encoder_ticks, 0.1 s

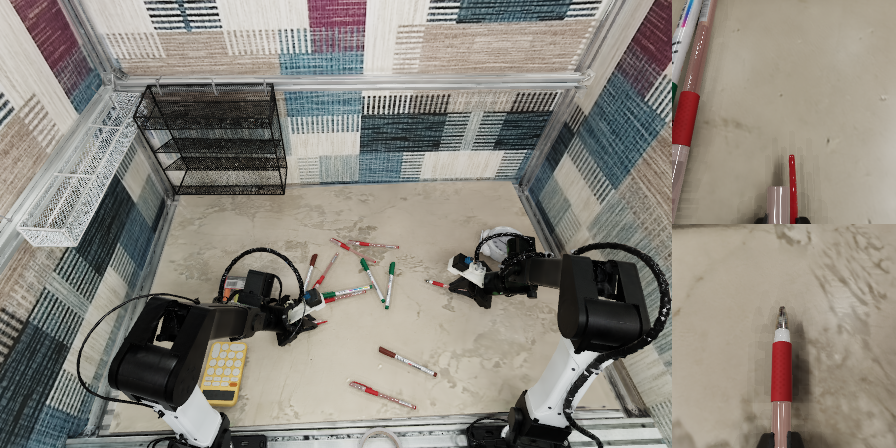R joints -11 107 53 -22 -47 -76, 355 -256 23, 31 68 -67, 93 -37 5, 8. L joints -15 95 34 1 39 49, 273 118 17, 18 -71 -68, -97 -25 1, 13. Camera -113 56 880, 63 -1 -78, -3 -100 -1
1918,3265,2654,1799,1512,1185,8,1872,3130,2432,2056,2495,2605,13

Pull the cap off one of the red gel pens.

1916,3280,2638,1796,1509,1192,0,1880,3128,2415,2073,2503,2609,0
